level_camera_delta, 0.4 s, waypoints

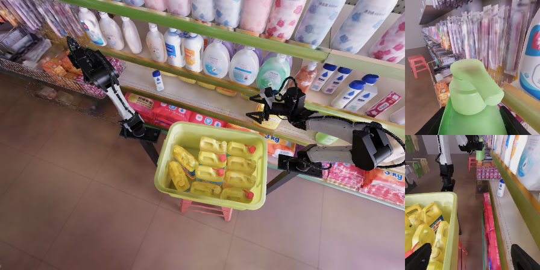R 220 729 528, -94 22 27, 29 4 96, 93. L -663 703 864, -62 2 79, 79 6 61, 61. Camera 1077, 0 89 46, 100 0 0

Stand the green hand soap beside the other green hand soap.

R456504515504504504501 L577522485473523490460
